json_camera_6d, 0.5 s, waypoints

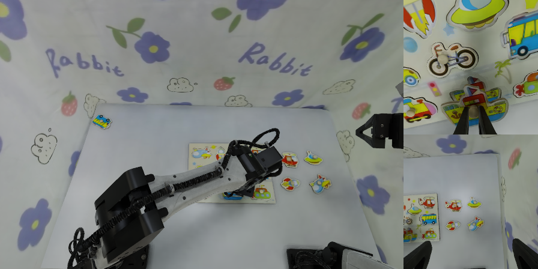R 412 -3 429, 2 1 100, 100 5 -2, 94. L 105 169 620, 4 40 91, 95 26 -15, 12. Camera 678, 0 -48 -88
{"right": {"position": [0.412, -0.003, 0.429], "rotation": [0.048, -0.999, 0.008, 0.999, 0.048, -0.021], "gripper": 0.094}, "left": {"position": [0.105, 0.169, 0.620], "rotation": [0.296, -0.878, 0.376, 0.955, 0.255, -0.154], "gripper": 0.012}}

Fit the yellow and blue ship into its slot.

{"right": {"position": [0.412, -0.003, 0.429], "rotation": [0.048, -0.999, 0.006, 0.999, 0.048, -0.021], "gripper": 0.094}, "left": {"position": [0.105, 0.185, 0.635], "rotation": [0.296, -0.875, 0.383, 0.955, 0.256, -0.152], "gripper": 0.000}}
